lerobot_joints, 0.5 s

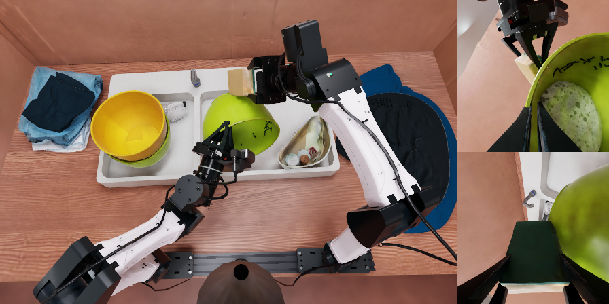R joints 22 100 109 -53 -23 106, 410 -25 337, 46 60 -65, -80 -3 -60, 55. L joints -44 72 23 61 -21 67, 306 34 303, 90 -38 19, -2 -48 -88, 5. Camera 3 19 887, 38 2 -93, -3 -100 -4
{"right_j1.pos": 21.8, "right_j2.pos": 100.5, "right_j3.pos": 108.6, "right_j4.pos": -53.3, "right_j5.pos": -23.4, "right_j6.pos": 105.9, "right_grip.pos": 60, "left_j1.pos": -44.4, "left_j2.pos": 72.1, "left_j3.pos": 22.6, "left_j4.pos": 60.9, "left_j5.pos": -21.1, "left_j6.pos": 66.8, "left_grip.pos": 6}

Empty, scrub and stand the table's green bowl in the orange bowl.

{"right_j1.pos": 24.2, "right_j2.pos": 79.2, "right_j3.pos": 84.1, "right_j4.pos": -40.0, "right_j5.pos": -19.1, "right_j6.pos": 107.9, "right_grip.pos": 16, "left_j1.pos": -44.6, "left_j2.pos": 72.4, "left_j3.pos": 22.8, "left_j4.pos": 61.6, "left_j5.pos": -21.6, "left_j6.pos": 67.2, "left_grip.pos": 0}
